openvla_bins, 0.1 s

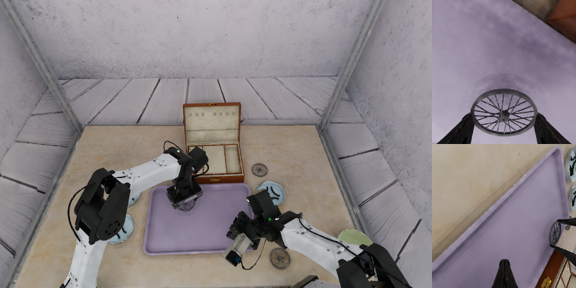R 44 290 817, -63 38 67, -65 -74 -18, 0. L -107 209 914, 0 66 75, 86 -38 34, 64. Camera 869, 1 -66 -75

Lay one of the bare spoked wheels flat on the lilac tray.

128 128 128 128 128 128 0 128 128 128 128 128 128 161
